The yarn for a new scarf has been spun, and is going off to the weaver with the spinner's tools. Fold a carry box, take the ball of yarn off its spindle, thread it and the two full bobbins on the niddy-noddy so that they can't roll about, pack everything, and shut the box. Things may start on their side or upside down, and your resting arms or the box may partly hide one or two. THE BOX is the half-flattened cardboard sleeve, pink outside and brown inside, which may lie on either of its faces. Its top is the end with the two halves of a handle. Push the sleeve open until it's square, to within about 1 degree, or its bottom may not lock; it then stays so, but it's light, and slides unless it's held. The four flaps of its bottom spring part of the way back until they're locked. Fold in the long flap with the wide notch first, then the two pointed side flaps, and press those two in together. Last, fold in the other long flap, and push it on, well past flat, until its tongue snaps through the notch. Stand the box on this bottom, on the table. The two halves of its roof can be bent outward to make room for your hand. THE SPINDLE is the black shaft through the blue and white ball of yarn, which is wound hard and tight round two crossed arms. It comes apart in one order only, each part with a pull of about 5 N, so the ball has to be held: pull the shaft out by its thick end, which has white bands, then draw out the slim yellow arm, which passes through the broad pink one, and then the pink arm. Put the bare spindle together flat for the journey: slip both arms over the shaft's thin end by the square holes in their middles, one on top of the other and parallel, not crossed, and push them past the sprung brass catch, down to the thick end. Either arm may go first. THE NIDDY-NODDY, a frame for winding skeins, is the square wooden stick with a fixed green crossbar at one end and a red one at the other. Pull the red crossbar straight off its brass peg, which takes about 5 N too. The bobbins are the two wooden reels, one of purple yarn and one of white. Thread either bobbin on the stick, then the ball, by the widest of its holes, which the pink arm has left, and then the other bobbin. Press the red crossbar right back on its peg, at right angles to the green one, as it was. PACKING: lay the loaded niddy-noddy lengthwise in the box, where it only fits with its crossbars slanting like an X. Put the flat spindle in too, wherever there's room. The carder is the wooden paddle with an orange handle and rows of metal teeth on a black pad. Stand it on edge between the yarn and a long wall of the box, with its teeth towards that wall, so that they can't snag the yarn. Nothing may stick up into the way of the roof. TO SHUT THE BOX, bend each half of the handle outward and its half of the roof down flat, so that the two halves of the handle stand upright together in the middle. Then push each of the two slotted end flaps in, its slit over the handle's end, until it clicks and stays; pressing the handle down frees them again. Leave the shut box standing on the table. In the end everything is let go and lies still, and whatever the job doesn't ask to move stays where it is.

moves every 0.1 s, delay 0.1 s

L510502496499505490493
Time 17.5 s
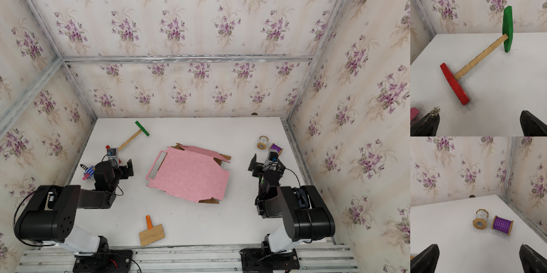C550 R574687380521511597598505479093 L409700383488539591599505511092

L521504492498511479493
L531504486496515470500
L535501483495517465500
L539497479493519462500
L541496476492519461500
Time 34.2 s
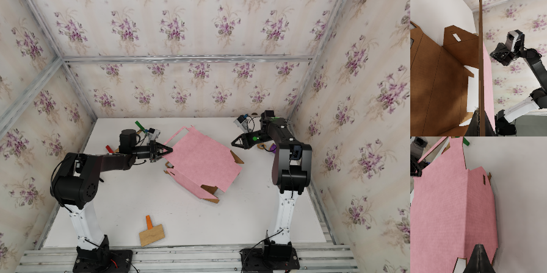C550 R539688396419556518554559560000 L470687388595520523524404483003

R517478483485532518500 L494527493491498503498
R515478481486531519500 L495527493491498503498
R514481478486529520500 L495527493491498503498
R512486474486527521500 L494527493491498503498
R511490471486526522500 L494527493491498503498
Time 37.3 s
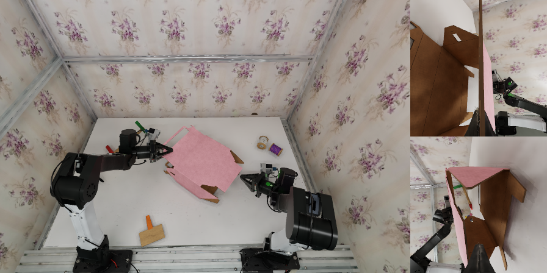C550 R544698362422526557520597484000 L470687388595520523524404483003

R490489512503503500500 L495526493491498503498
R495477509503503500500 L495526493491498503498
R499466505503503500500 L496526493491499503498
R499460503 L496526493491499503498
R496460504 L496526493491498503498
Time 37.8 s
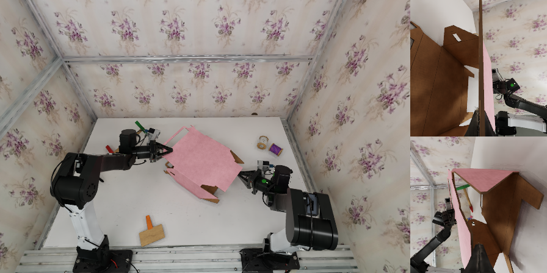C550 R542692365424525560521597487000 L470687388595520523524404483003

R493462504 L495526493491498503498
R489465505496499502500 L495526493491498503498
R487465506496499502500 L495526493491498503498
R485466508497499502500 L496526493491498503498
R483467509 L496526493491498503498
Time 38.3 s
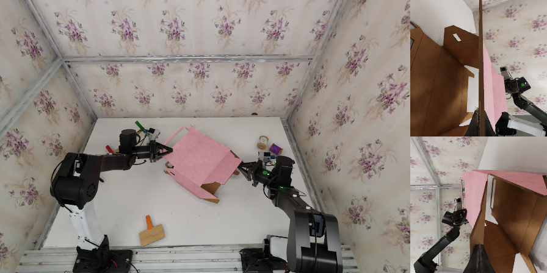C550 R539680367424525560521597487000 L470687388595520523524404483003

R496473500 L495526493491498503498
R509477491 L495526493491498503498
R519482484 L495526493491498503498
R522484480 L496526493491499503498
R517501488498500499500 L496526493491499503498
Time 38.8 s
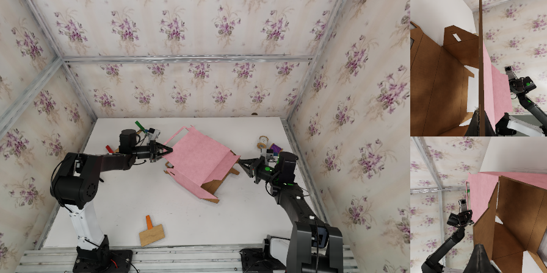C550 R544675366426526562520597484000 L470687388595520523524404483003

R512516497495501497500 L495526493491498503498
R505514501496500497500 L496526493491498503498
R504523507494502496500 L496526493491498503498
R505528511494505494500 L496526493491498503498
R506536515493507493500 L495526493491498503498
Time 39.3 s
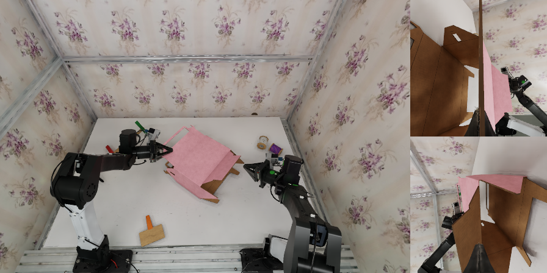C550 R548684366429534562523594475000 L470687388595520523524404483003

R504530513495506493500 L495526493491498503498
R503531511496506492500 L495526493491498503498
R504533511496507491500 L496526493491498503498
R504537512495507491500 L496526493491498503498
R504531510496506493500 L496526493491498503498
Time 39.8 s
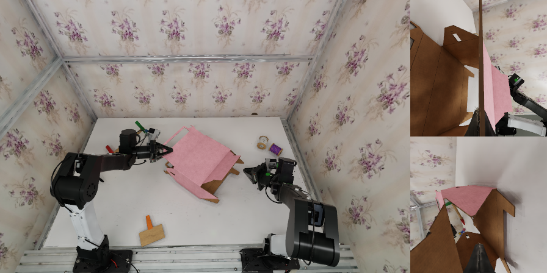C550 R550699369438547562529588462000 L470687388595520523524404483003

R504524508497506493500 L495526493491498503498
R504519507499505494500 L495526493491498503498
R502518505498505494500 L495526493491498503498
R501517504498504495500 L496526493491498503498
R500513503498504496500 L496526493491498503498
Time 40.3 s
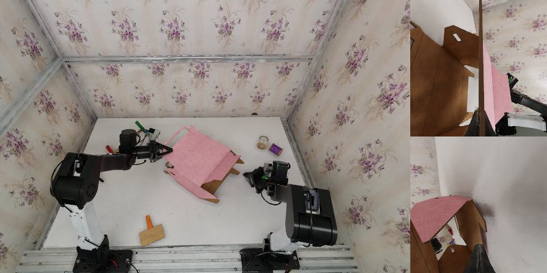C550 R551710370445556563534583456000 L470687388595520523524404483003

R500509503499503497500 L496526493491498503498
R500508503499503498500 L495526493491498503498
R500508502498503499500 L495526493491498503498
R499509502498502499500 L495526493491498503498
R498509501498502499500 L496526493491498503498
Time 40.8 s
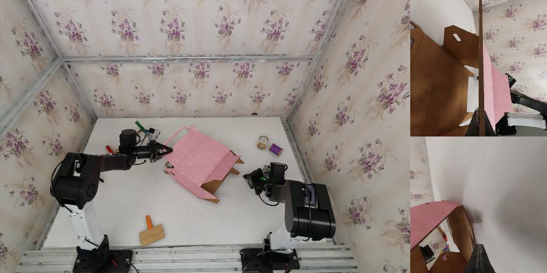C550 R553713371450559563536581453000 L470687388595520523524404483003

R498506501 L496526493491498503498
R497502501 L496526493491498503498
R497500501 L495526493491498503498
R497499501 L495526493491498503498
R496499500 L495526493491498503498
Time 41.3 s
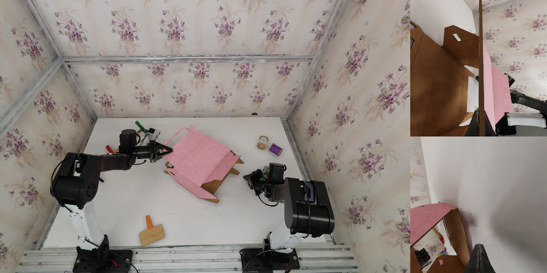C550 R553715371451560563536580452000 L470687388595520523524404483003

R496500500 L496526493491498503498
R497500500 L496526493491498503498
L496526493491498503498
L495526493491498503498
L495526493491498503498
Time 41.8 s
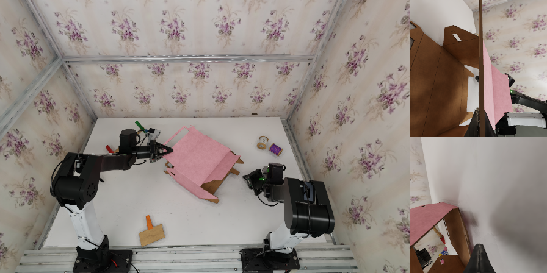C550 R552715371451560563535580452000 L470687388595520523524404483003

R495504504 L495526493491498503498
R491507508 L496526493491498503498
R488510511 L496526493491498503498
R489508515 L496526493491498503498
R492494518508501503500 L495526493491498503498
